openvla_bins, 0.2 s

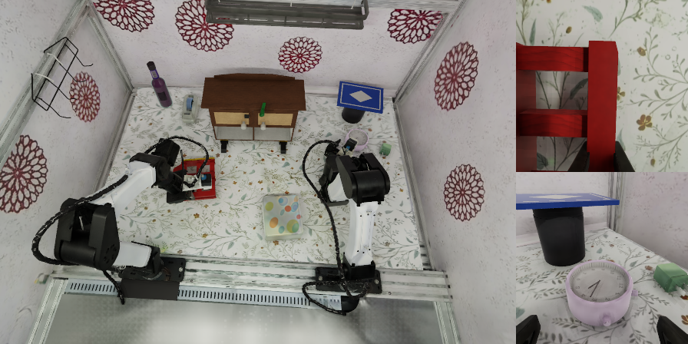R 343 -86 1050, 58 -66 48, 81 52 -27, 93. L -223 78 941, 33 41 85, 10 88 -46, 18. Camera 935, 1 -46 -89

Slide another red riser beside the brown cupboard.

128 128 128 128 128 128 255 130 126 125 123 132 121 14
